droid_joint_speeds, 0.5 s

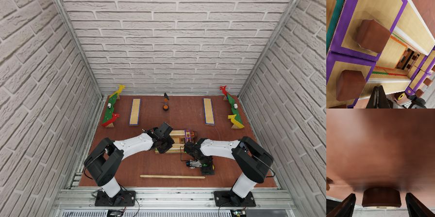R joints 46 99 48 -60 17 -36, 159 -211 18, -4 -45 -89, 100 -9 0, 76. L joints -44 95 57 -23 8 -75, 265 18 76, 23 -43 -87, 43 -76 49, 0. Camera -118 65 903, 63 0 -78, 0 -100 0

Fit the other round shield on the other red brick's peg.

[0.00, -0.01, -0.01, 0.01, 0.00, -0.01, 0.63, 0.00, 0.00, 0.00, 0.00, 0.00, 0.00, 1.00]
